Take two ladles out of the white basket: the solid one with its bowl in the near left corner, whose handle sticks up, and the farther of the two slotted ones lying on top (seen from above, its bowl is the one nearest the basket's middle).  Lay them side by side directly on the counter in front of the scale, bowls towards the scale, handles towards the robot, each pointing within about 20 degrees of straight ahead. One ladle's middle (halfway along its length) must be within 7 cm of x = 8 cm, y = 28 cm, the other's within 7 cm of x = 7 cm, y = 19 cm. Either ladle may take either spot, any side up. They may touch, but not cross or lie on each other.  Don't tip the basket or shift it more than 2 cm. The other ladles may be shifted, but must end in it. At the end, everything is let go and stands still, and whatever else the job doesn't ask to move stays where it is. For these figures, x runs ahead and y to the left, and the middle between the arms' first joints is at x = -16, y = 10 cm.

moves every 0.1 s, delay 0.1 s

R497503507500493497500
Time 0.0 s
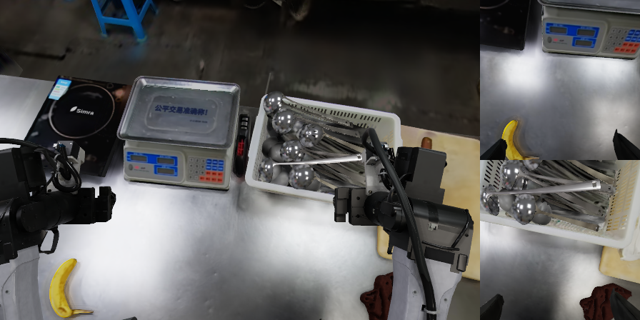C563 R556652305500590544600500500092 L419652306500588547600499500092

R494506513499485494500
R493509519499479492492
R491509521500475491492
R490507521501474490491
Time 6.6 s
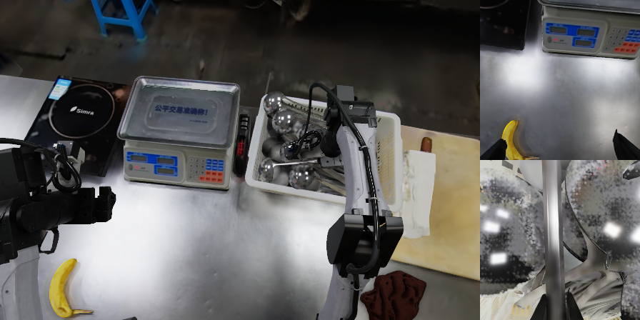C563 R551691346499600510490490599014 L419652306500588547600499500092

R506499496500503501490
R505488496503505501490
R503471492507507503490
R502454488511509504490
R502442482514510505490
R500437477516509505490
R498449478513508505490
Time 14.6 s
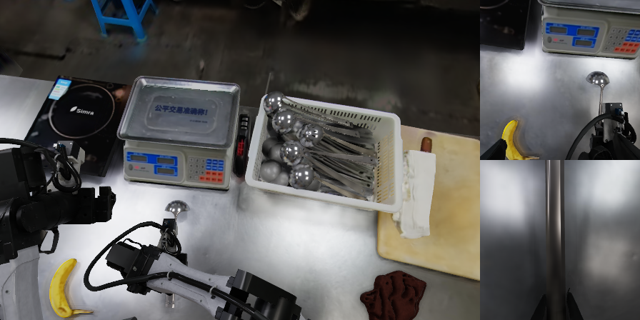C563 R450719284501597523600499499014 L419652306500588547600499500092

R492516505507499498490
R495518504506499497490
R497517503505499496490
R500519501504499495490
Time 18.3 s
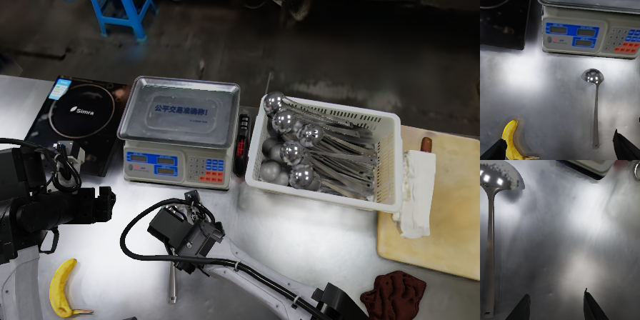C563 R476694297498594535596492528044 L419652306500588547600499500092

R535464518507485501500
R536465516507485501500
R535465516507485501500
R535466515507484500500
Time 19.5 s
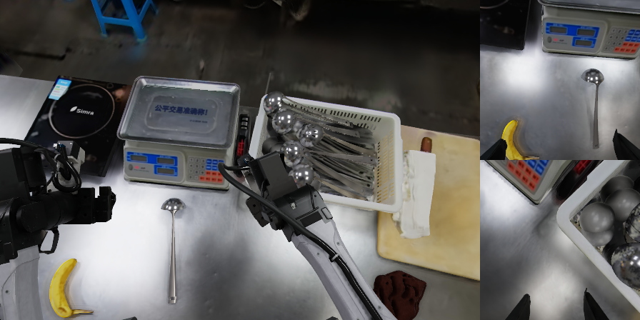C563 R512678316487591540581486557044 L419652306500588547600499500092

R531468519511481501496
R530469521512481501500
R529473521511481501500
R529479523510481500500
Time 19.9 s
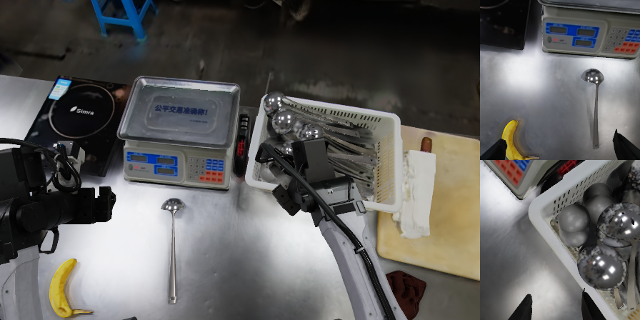C563 R524674322482589542573484567041 L419652306500588547600499500092

R530481525510481500500
R529482524510482500500
R529483524510482500500
R529483525511482500500
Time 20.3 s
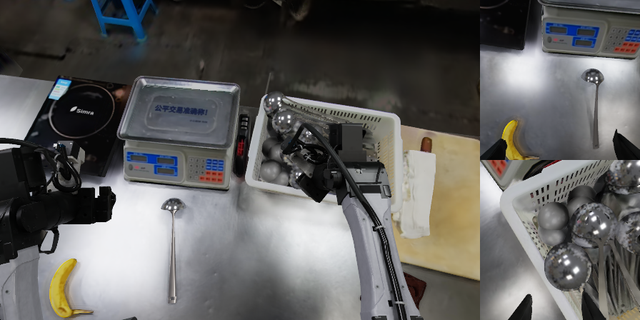C563 R536675330476588541563482575041 L419652306500588547600499500092

R529484525511483500500
R530485525511483499500
R530485525511483499500
R530485526512484499500
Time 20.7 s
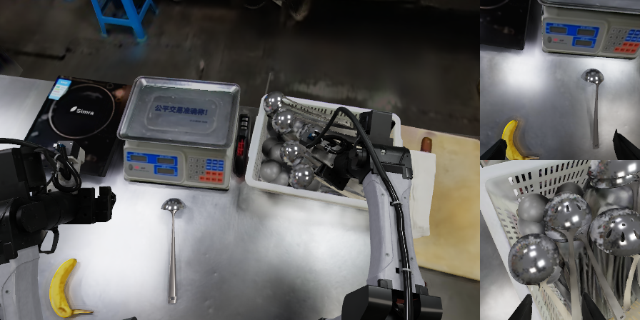C563 R547677337471586541553479582041 L419652306500588547600499500092

R531485526512484499500
R532485526512484499500
R531485526512484499500
R520484518511488499500
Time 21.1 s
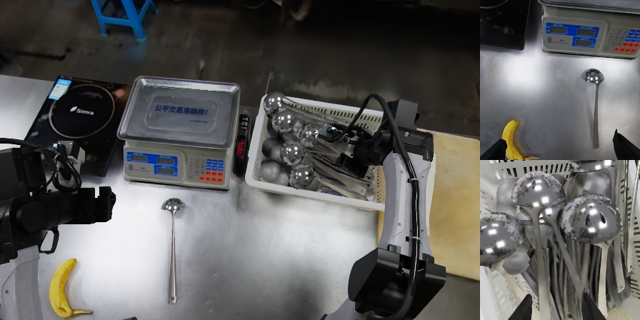C563 R558679345465585540542476587041 L419652306500588547600499500092

R517483516510489499500
R516481514510490499500
R519483516510492499500
R518486513509493499500
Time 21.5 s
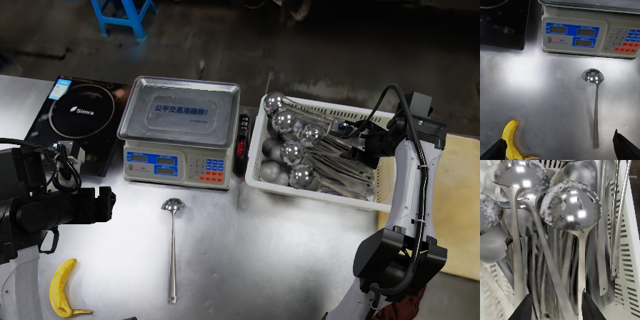C563 R564679351462583540533472590041 L419652306500588547600499500092

R514485510508494499500
R512483509508495499500
R509482506507496500500
R509483506507497500500
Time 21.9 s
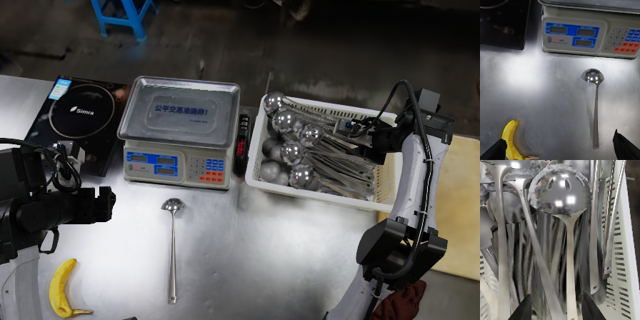C563 R568680354460583540528470591041 L419652306500588547600499500092

R509484506506497500500
R510485506506497500500
R511486507506497500500
R509485505506498500500
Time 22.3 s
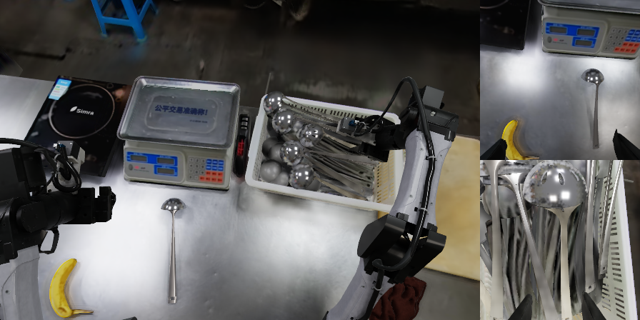C563 R570680355459582539525469592041 L419652306500588547600499500092

R507485503506499500500
R504484502506499500500
R504483501506500500500
R504483501506500500500
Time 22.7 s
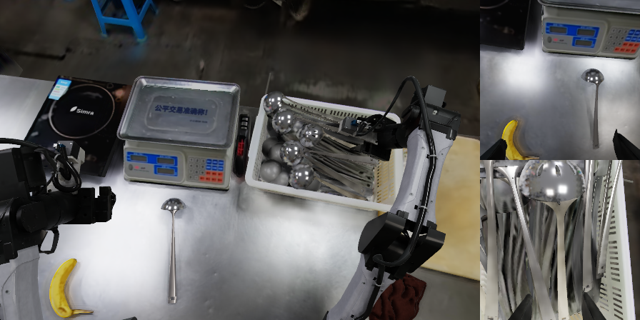C563 R571680356458582539524469592041 L419652306500588547600499500092

R503484500505500500500
R503484500505500500500
R503484500505500500500
R504484500505500500500
R504484500505500500500
R503484500505500500500
R502484500505500500500
R502485500504500500500
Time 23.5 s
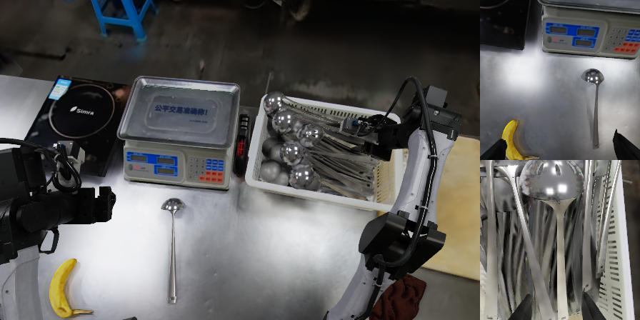C563 R571680356458582539524468592041 L419652306500588547600499500092

R502485500504500500500
R502484501505500500500
R502486501504500500500
R502487500504500500500
R503487500504501500500
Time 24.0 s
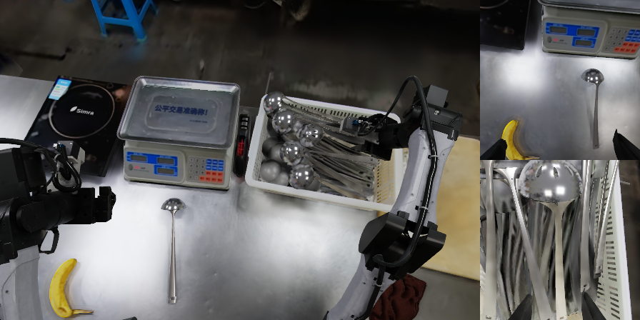C563 R571679356458581540524467591041 L419652306500588547600499500092

R502488500503501500500
R502488499503500500500
R502488499503500500500
R502488500504500500500
R503488500504501500500
R502488499503501500500
R502488499503500500500
R502488499503500500500
R497497503502499501500
R493506507501498501500
R487516510499496502500
R483527512497495503500
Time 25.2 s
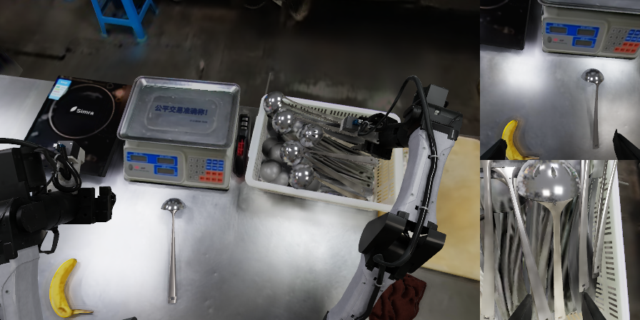C563 R572680357458581540524467591041 L419652306500588547600499500092

R477532513496494504500
R476531513496494504500
R479523510497495504500
R483517509498496503500
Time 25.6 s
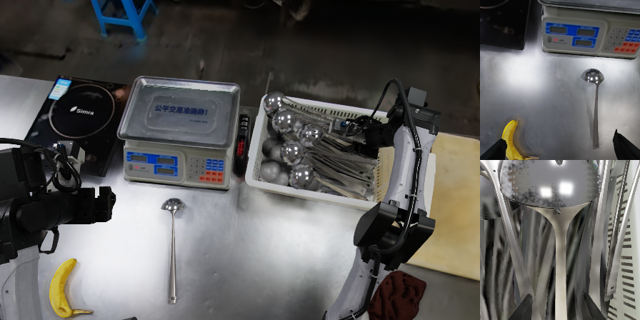C563 R566691361454582534520472594041 L419652306500588547600499500092

R487509508501497502500
R489505508502498501500
R490500505
R491500501
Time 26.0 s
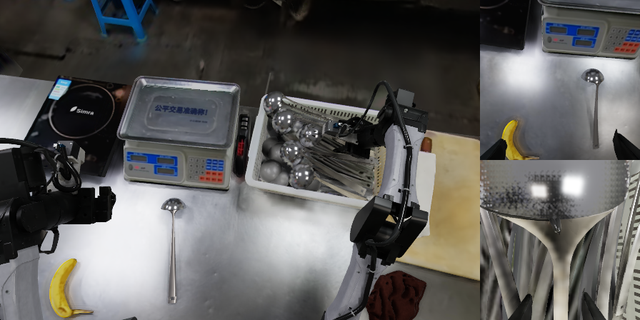C563 R564695363453582532517473595041 L419652306500588547600499500092

R493499501500500502460
R494499501500500502460
R494498501500500502485
R494498500500500502492
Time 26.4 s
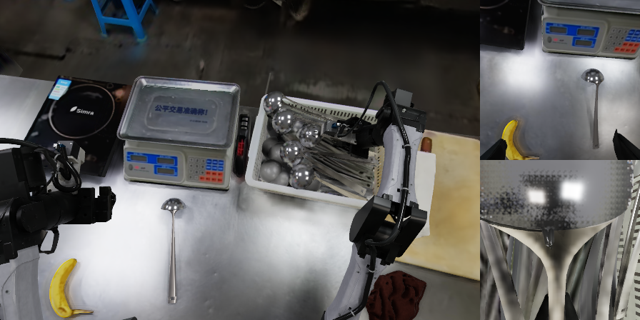C563 R563696363452582532517473595009 L419652306500588547600499500092

R494498501500500502492
R494498500500500502492
R493484500501502499492
R492471499501503496492
R489452491502506491492
R488434485505507486492
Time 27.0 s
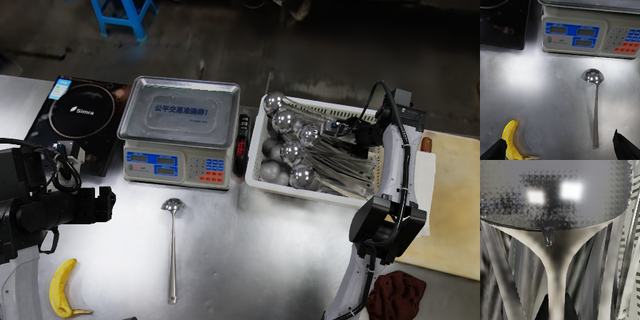C563 R563695363454583531518475595009 L419652306500588547600499500092

R488423476507508485492
R488420467507509485492
R492437470506509487492
R495456475504508490492
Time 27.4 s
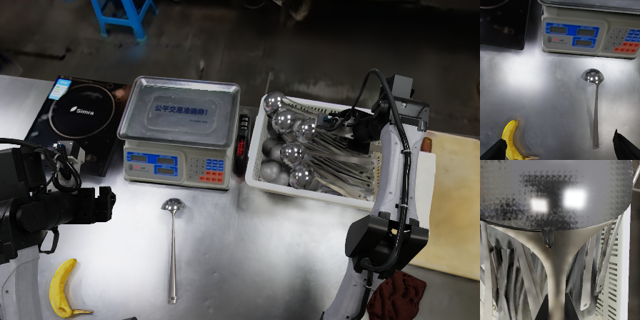C563 R559676357467587537519468593009 L419652306500588547600499500092

R497476483501506494492
R499485489500504496492
R499487492501503498492
R498485493502502498492
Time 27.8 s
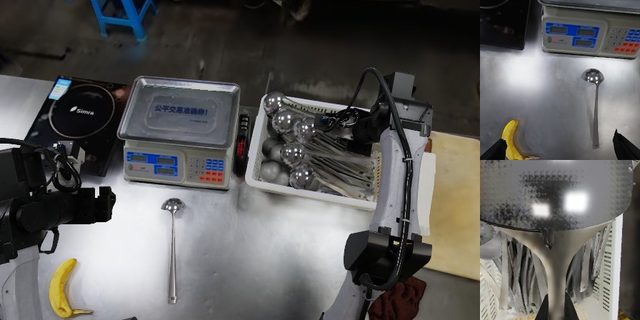C563 R558671353474589538521467592009 L419652306500588547600499500092

R497485494502501499492
R497484494503501499492
R496484495503501499492
R496484495503501499492
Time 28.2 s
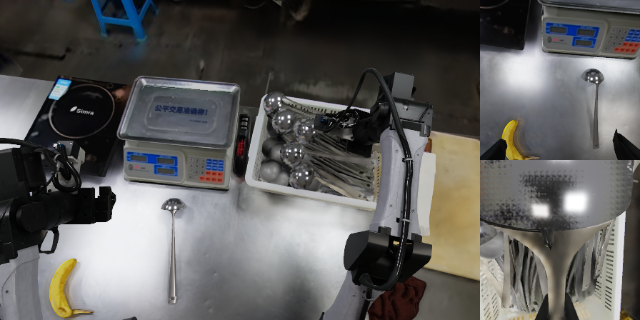C563 R558672353475589537521467592009 L419652306500588547600499500092

R496484495503501499492
R496484496503501499492
R496484496503501499492
R496484496503501499492
R496484496503501499492
R496483496503501499492
R497483496504501499492
R499484497504501499492
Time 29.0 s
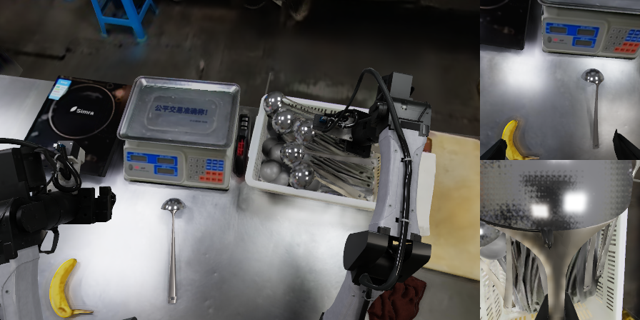C563 R558672352475590536521468592009 L419652306500588547600499500092

R500484497504501499492
R500487498504500499492
R500488499503500499492
R500488498503500499492
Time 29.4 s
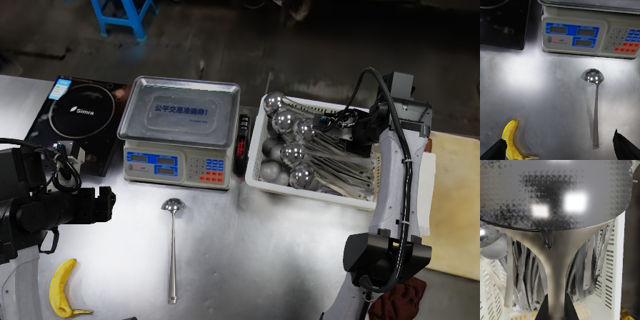C563 R557671352475589537522468592009 L419652306500588547600499500092

R500488499504500499492
R500488499504500499492
R500488499504500499492
R500488499504500499492
R500489499503500499492
R490491489502505499492
R481493480501510500492
R472494470499515501492
R470494467498518501492
R473498469497520502492
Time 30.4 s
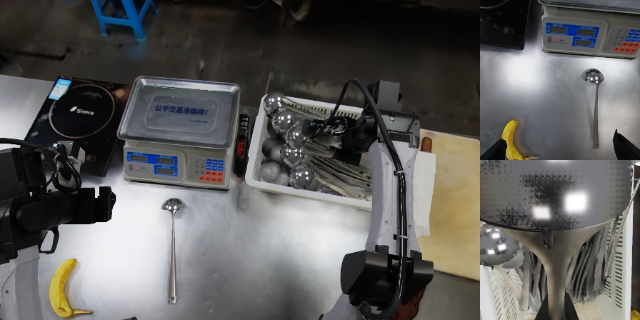C563 R550671345478590538528468591009 L419652306500588547600499500092

R475502470496522502492
R475504470496522502492
R476504471496522501492
R475504472497523501492
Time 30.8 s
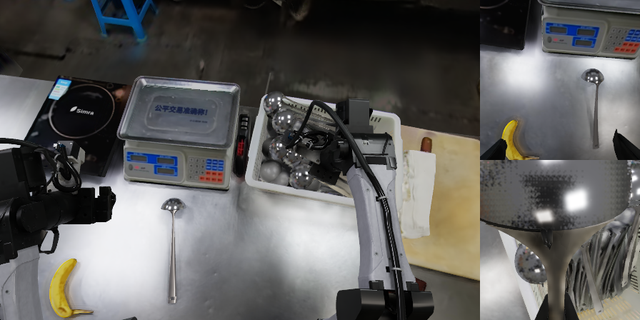C563 R539672335484592536543474586009 L419652306500588547600499500092

R476505473497523501492
R476506474497523501492
R476508476498524501492
R475509477498525502492
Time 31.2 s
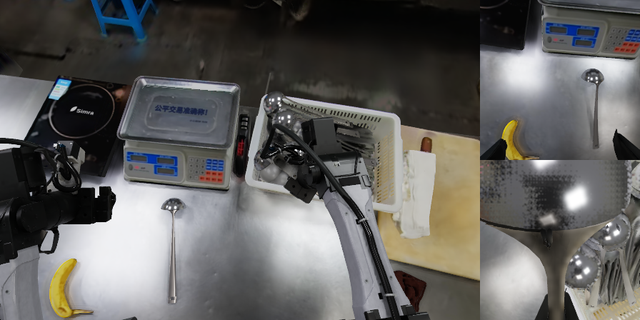C563 R528675325489594534558478579009 L419652306500588547600499500092

R477509478498524502492
R477510480498525501492
R476512481498525501492
R477513483498524501492
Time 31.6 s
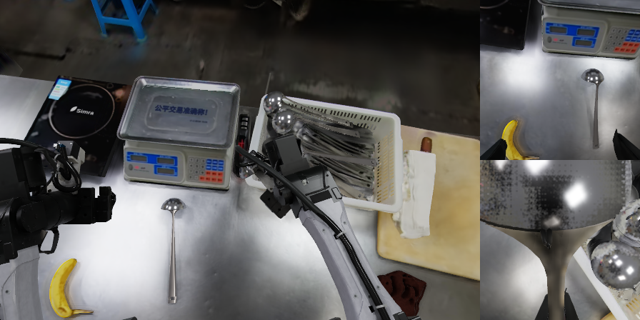C563 R517679317494595531572483568009 L419652306500588547600499500092

R477515484498525501492
R476517485498526501492
R477520486497524500492
R476525488495525500492
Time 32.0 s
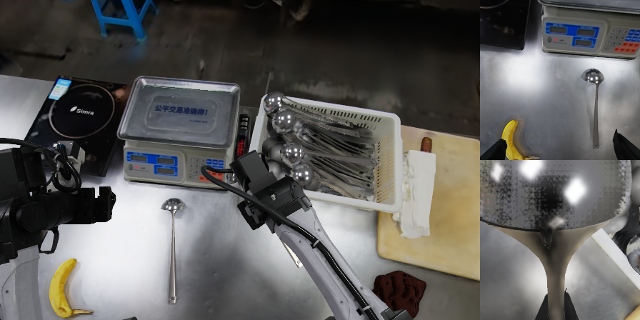C563 R506682311497596529584486553009 L419652306500588547600499500092

R475529489495525499492
R476528490495524499492
R475527490496523499492
R474526492497523500492
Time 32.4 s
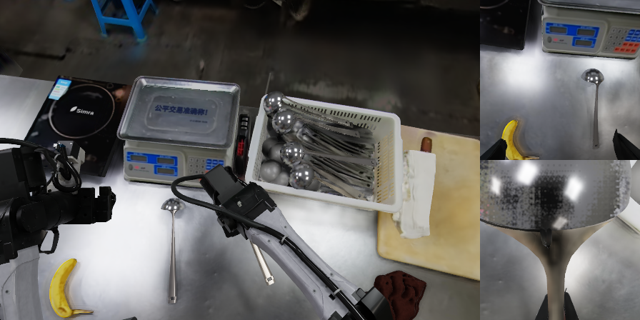C563 R496690306502597523593489536009 L419652306500588547600499500092

R471524493497522500492
R470524495498522500492
R467523498499522501492
R467522498500521502492
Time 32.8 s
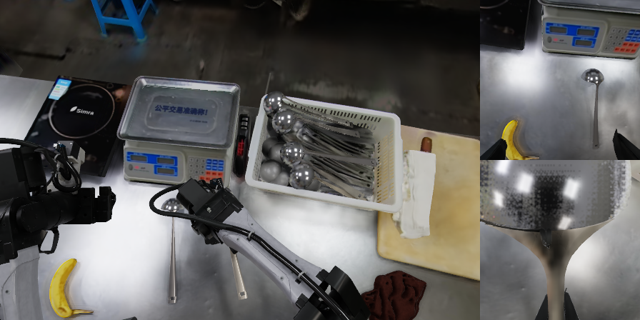C563 R487699301508598516598489519009 L419652306500588547600499500092

R468525500501518502492
R469529502501515503492
R471530502501512502492
R476530503501508502492
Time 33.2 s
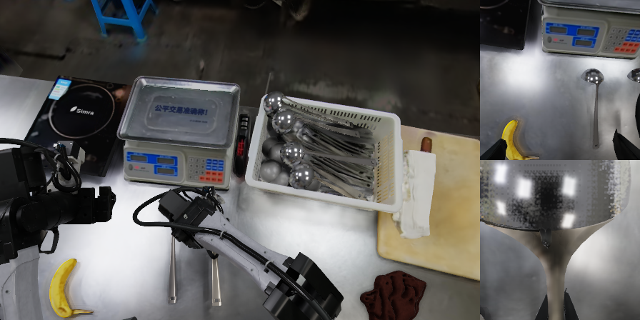C563 R478709299510599513599490504009 L419652306500588547600499500092

R480527504502505502492
R485523505502503501492
R491522503
R495521501
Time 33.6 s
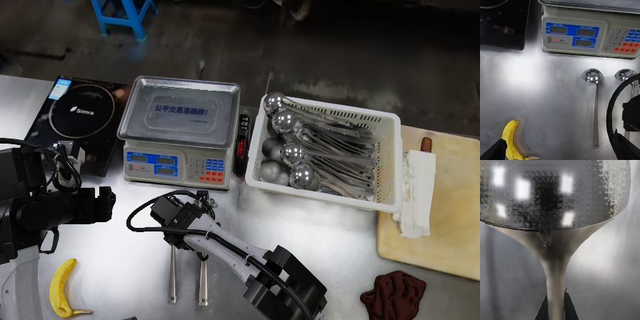C563 R471716300507599514600493499009 L419652306500588547600499500092

R497519501
R499518501
R501517500
R503518499499500497492
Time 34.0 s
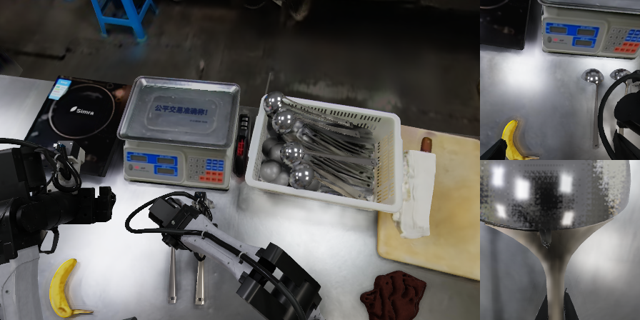C563 R469719300506599514600494498009 L419652306500588547600499500092

R503518498
R504519498
R504519498499500497492
R504516498499500497492
